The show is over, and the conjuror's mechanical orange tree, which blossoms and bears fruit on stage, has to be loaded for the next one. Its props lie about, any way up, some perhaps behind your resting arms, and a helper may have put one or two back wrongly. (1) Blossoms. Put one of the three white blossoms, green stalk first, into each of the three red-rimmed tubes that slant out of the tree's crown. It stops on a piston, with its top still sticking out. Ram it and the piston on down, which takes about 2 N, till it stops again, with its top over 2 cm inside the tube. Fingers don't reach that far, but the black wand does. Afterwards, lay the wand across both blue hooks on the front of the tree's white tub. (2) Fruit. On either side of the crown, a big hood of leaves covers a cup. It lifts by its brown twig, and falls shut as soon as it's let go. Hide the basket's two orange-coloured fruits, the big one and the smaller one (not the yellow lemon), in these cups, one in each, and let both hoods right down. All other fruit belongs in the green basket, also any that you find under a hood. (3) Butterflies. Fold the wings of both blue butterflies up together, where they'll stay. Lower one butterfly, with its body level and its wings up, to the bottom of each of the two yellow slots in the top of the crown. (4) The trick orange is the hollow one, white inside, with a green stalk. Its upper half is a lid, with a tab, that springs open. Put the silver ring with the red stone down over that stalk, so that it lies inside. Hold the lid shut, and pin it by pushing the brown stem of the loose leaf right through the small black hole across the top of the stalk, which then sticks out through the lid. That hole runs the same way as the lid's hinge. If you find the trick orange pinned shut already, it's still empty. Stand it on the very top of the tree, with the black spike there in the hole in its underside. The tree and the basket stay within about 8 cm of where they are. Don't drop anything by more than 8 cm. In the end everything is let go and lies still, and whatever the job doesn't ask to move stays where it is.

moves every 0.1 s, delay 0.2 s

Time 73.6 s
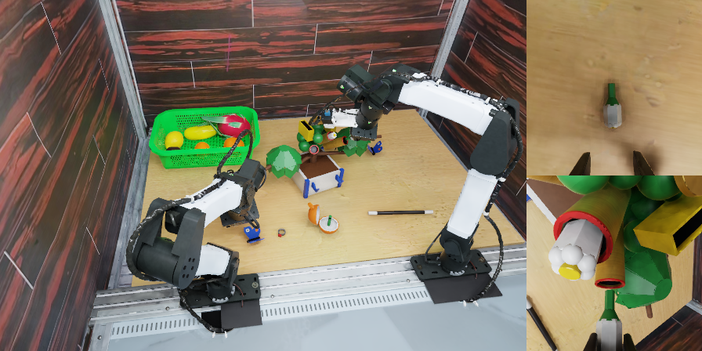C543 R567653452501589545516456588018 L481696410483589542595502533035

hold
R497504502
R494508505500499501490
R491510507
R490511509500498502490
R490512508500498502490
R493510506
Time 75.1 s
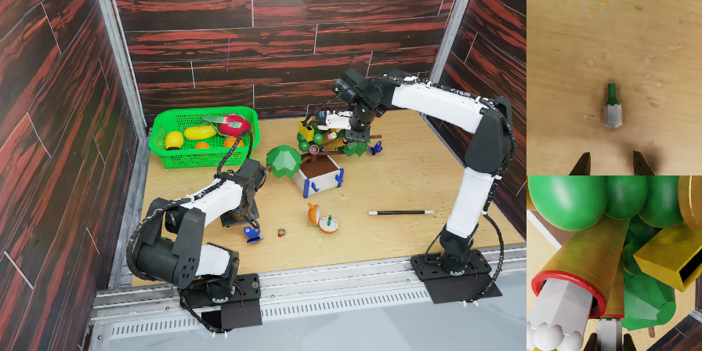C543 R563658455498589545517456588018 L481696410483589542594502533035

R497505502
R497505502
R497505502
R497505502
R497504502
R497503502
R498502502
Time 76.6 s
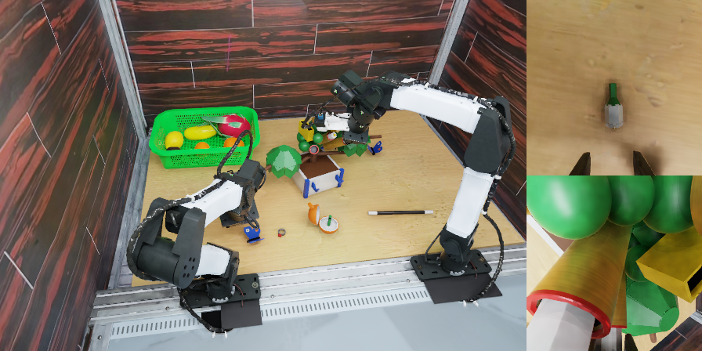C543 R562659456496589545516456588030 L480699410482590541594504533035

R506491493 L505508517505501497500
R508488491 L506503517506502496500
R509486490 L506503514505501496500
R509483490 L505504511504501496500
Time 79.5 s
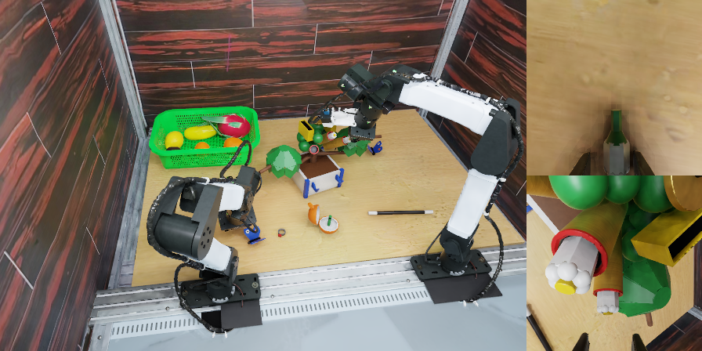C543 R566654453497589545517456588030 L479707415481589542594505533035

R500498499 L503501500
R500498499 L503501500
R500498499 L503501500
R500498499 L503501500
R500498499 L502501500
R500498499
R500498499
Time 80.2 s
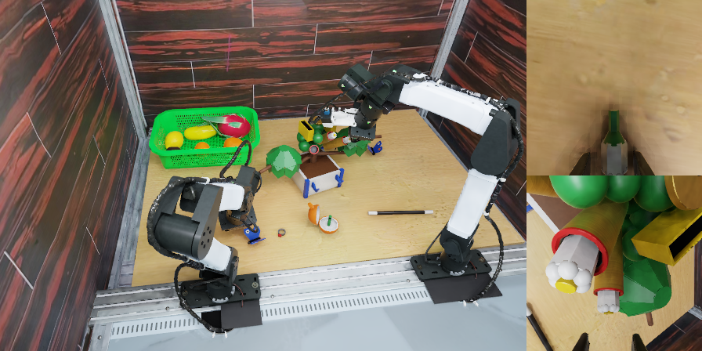C543 R566654452497589545517457588030 L479707415482589542595503532035

R500498500
hold
hold
hold
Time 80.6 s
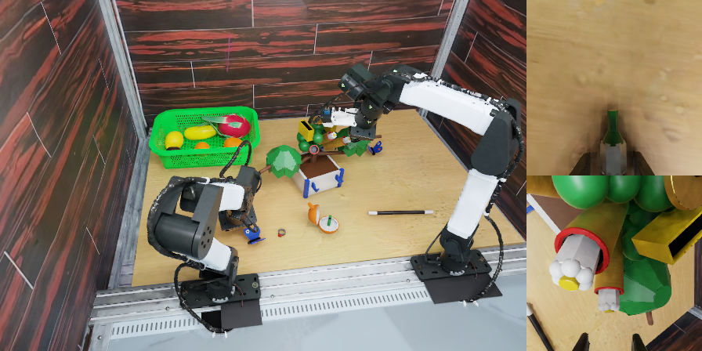C543 R566653452496589545517456588030 L479707415482589542595503532035

hold
L501501500500500499473
L501501500500500499473
L501501499500500499485
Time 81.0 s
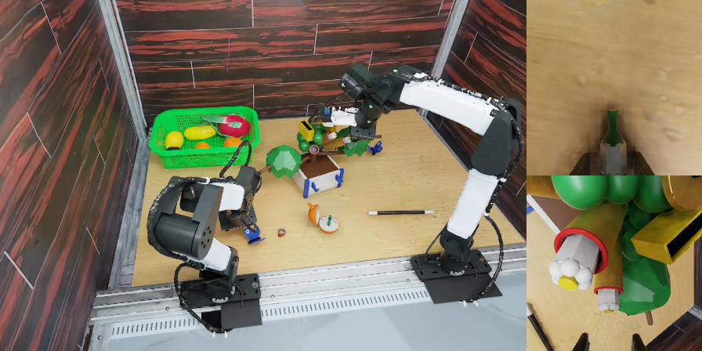C543 R566653452496589545517456588030 L479707415482589542595503532023

L501501499500500500491
L501501499500500500491
L501501499500500500491
hold
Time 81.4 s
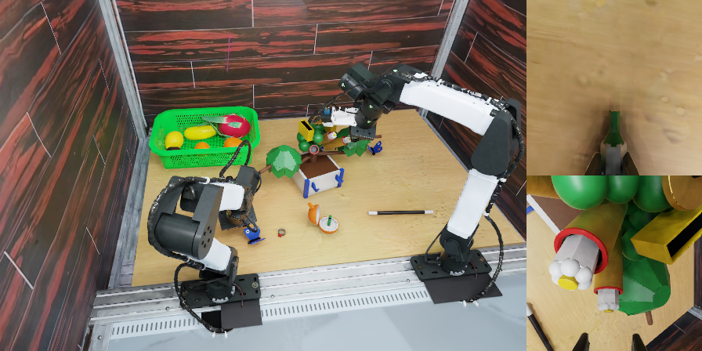C543 R566653452497589545517456588030 L479707415482589542594503533018

hold
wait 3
R506497504499504502540 L501486499499500498490
R512494508499509504540 L503471498
R517492510498513506526 L504458498499501497490
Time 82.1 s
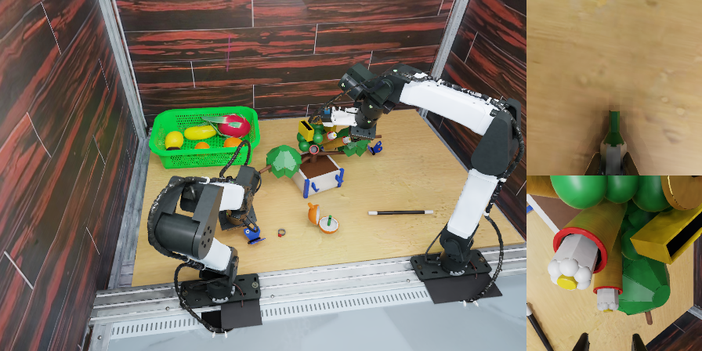C543 R566653452497589545517456588050 L479707415483589542594503533018

R520491511498515507507 L508448500500500494490
R520491510497516508500 L510449496498500491490
R519491508497516509500 L512453490495500490490
R519492508497516509500 L513455488494500488490
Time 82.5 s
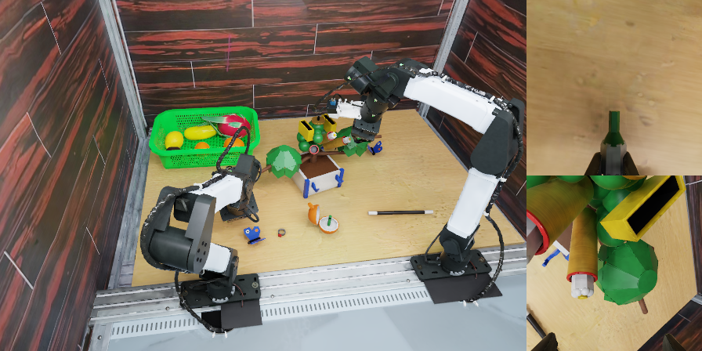C543 R571650457499589546531457585076 L482694416490590543595496532018

R519493508496516509500 L515454488494500487490
R518492508496515509500 L516453489495500486490
R518493509497516510500 L519454491494500485490
R518496510496516510500 L522455492493500484490
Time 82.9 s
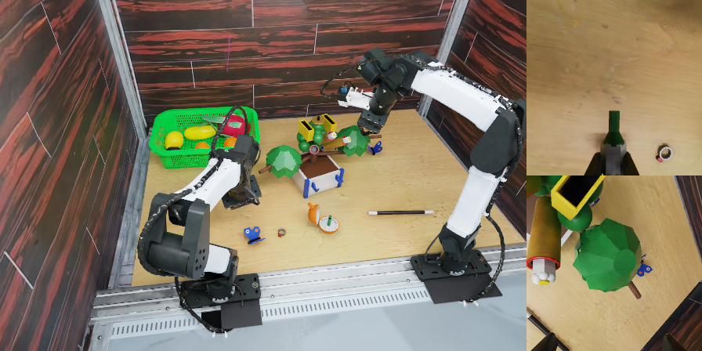C543 R578646460499589545548461578076 L488681414502592538594485532018

R516500509496515509500 L522460494493500485490
R516500512496516510500 L525463496492500484490
R516503514496517510500 L528464497492500483490
R513505514495515509500 L525468499493500485490
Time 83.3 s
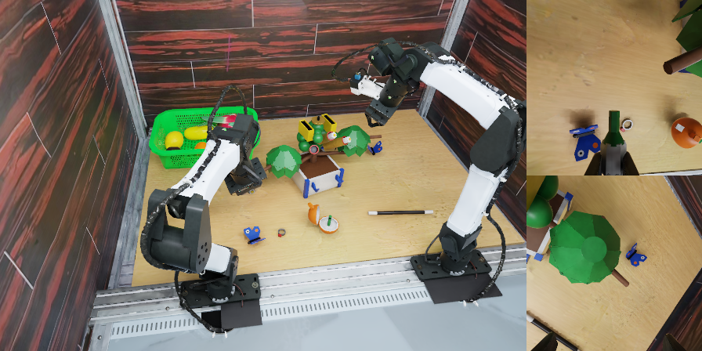C543 R584643464499589545563466569076 L494669415517593533590472533018

R513510517495515509500 L528467500493500484490
R512515519494516510500 L531466501493501482490
R511516517495514509500 L528469502494501484490
R510517521496515510500 L531468503494501483490
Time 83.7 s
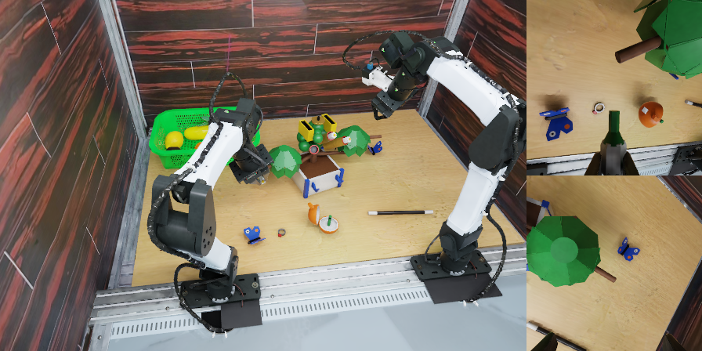C543 R590642468500590544577472558076 L502661417531592525584461537018

R510518525497516511500 L534466503493501482490
R507517525497514510500 L530469502494501484490
R508522529498516510500 L533472506493502483490
R508524531498517511500 L536476508492502482490
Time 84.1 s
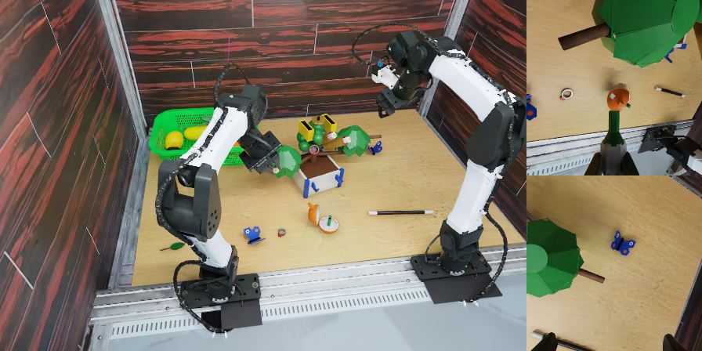C543 R596645473501591541587479545076 L511654420545587519577451540018

R507521528499514510500 L532479508493502484490
R508527530499515510500 L534482512494502484490
R507533532499515510500 L536482517494502482490
R506535531498514510500 L536483519496502483490
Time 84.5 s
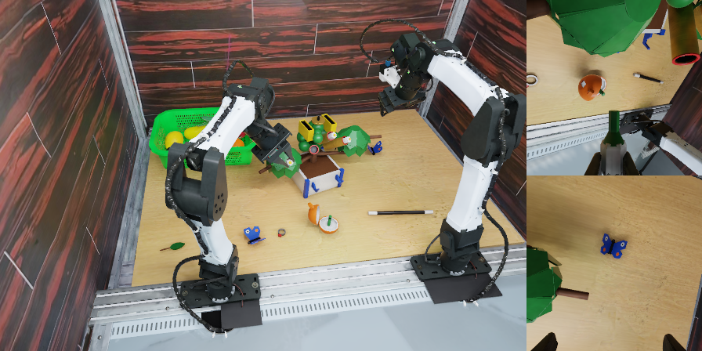C543 R600650480501592540594486530076 L520652423556582509571446546018

R504544531497512509500 L535486521496502483490
R500548531497511508500 L533486520497502484490
R499551530498510508500 L534485523497502483490
R497553530499508507500 L526488522500502487490
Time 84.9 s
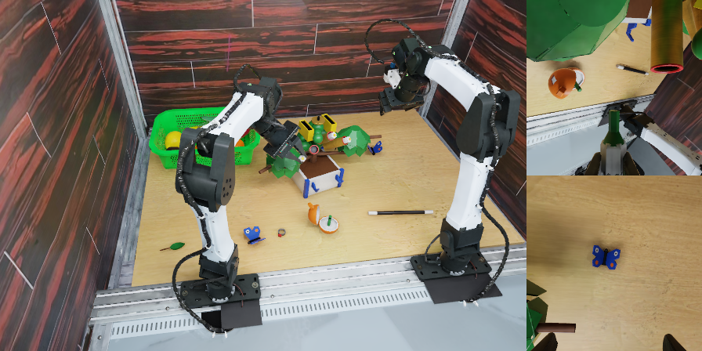C543 R602658488500592539598492517076 L529654429566575501564442551018

R497553529499506506500 L518491520502502490490
R495550528500505505500 L511491517504502493490
R496540522500503505500 L508488513504502494490
R497536518500503504500 L507486508505502495490
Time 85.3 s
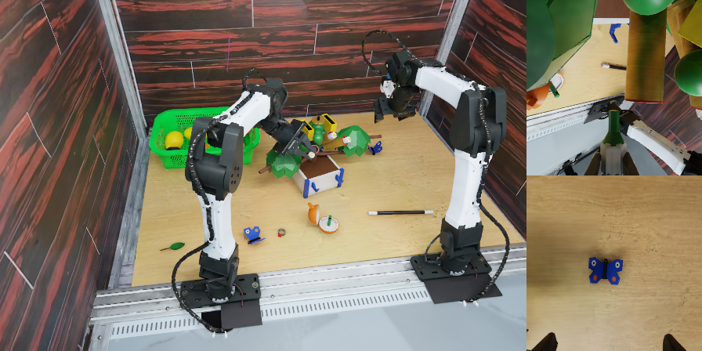C543 R602671495500593538599496511076 L535657435572570498560440553018

R497532516500503504500 L506484504505502495490
R498532515500503504500 L505483503505502495490
R498534512498502503500 L504484504505502495490
R499532509498502503500 L504484503505502495490
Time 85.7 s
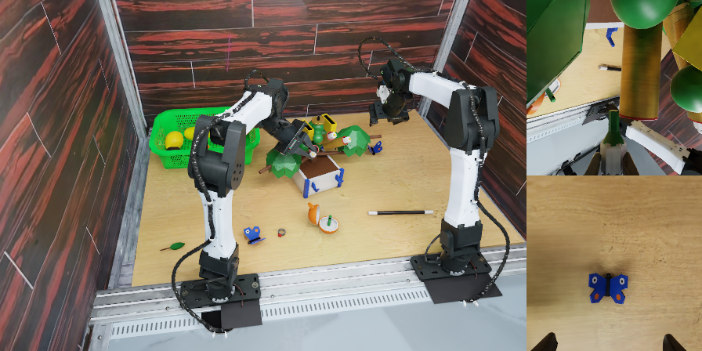C543 R601677500499592540600498508076 L535657436572569497560440554018

R500529508498501503500 L505483503505502495490
R500526506498501503500 L505483503505502495490
R500526506498501503500 L505483503505502495490
R500527505497501502500 L505483503505502495490
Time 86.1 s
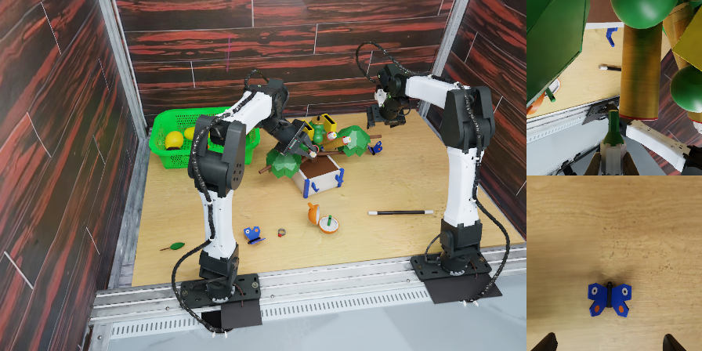C543 R600681502499592540600498507076 L535657436572569497560440554018

R500528505497501502500 L505483503505502495490
R500526503497501502500 L505484503505502495490
R500522502497501502500 L505484503505502495490
R500519501497501502500 L505485504505502495490
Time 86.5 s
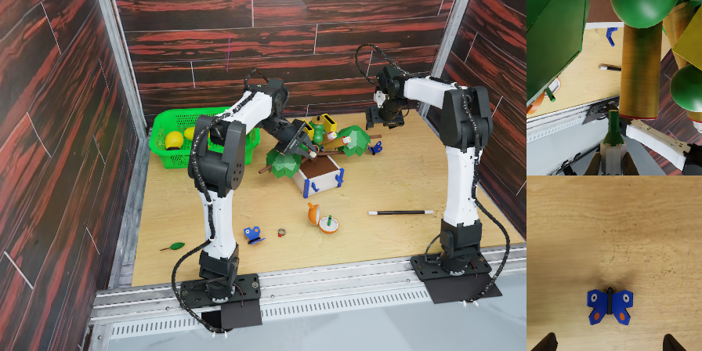C543 R600683503499592540600499506076 L535657436572569497560440554018

R500519500497500502500 L505485504505502495490
R500519500497500502500 L504486504506502496490
R500519500497500502500 L500495501503501499490
R500519500497500502500 L498500498
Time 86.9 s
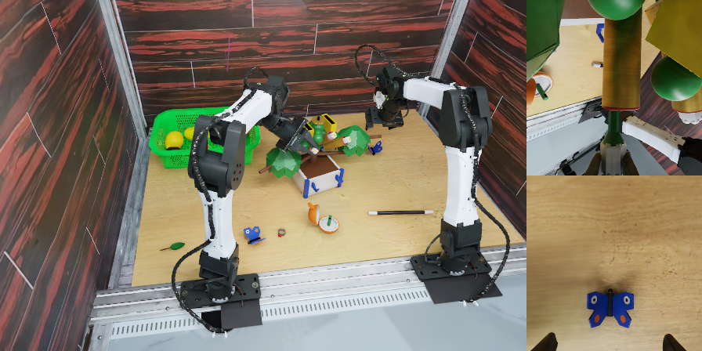C543 R600684503499592540600499506076 L537653437575566499557436551018

R500519500497500502500 L498500498
R500519500497500502500 L498500498
R501517500497500502500 L498501498
R501512499 L498501498
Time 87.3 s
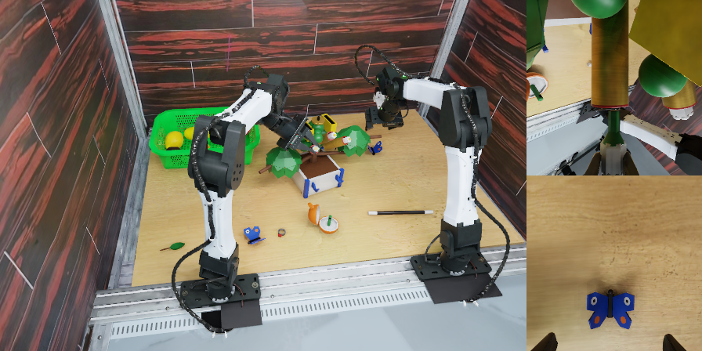C543 R600685504498592540600499506076 L537653437575566499557435550018

R500504500 L498501498
L497501498
L497501498
L498501498
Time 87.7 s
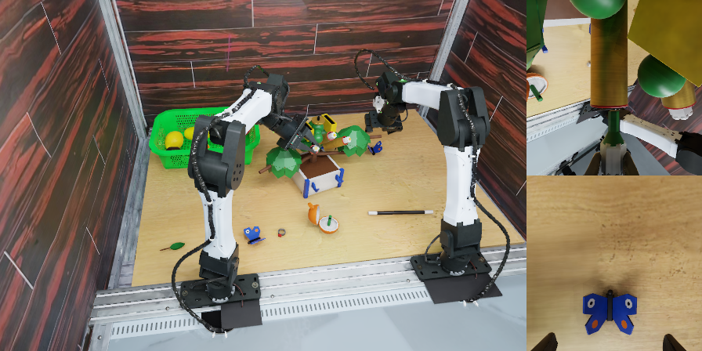C543 R600689503497593537600501506076 L537653438576566499557435550018

L498501498
L498501498
L497501498
L497501498
L498501498
L498501498
L496501497
L495501497500499502490
L495501496
L495501496
L496501497
L498501498
L498501498
L498501498
L497501499
L497501499
L497501499
L497501499
L497501499
L497501499
L497501498
L497501498
L498500498
L498501498
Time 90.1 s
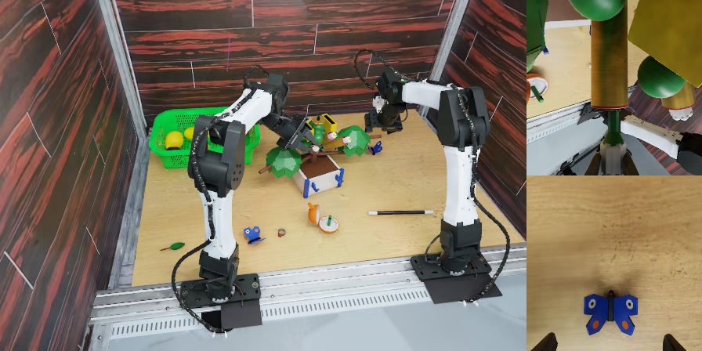C543 R600689503497593538600501506076 L537653438575566500557435550018

L498502498
L498502498
L499505503
L499509507
L500511510
L501514512
L501515514
L500512513
L500510513
